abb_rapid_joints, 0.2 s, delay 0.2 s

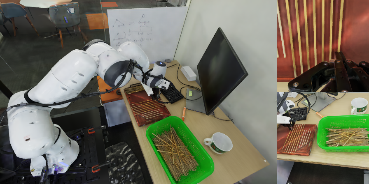R joints 17 54 7 -90 -11 144 26, 629 276 45, 0 0 -100, -5 100 0, 3. Camera 249 -327 875, 25 62 -74, 95 -31 6
MoveAbsJ [17.0,54.5,7.2,-89.9,-11.4,143.8,26.1], vmax, fine, tool0;
g_MoveTo 2.7;

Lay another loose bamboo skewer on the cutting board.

MoveAbsJ [17.0,54.2,7.2,-90.4,-11.4,144.0,26.1], vmax, fine, tool0;
g_MoveTo 17.7;
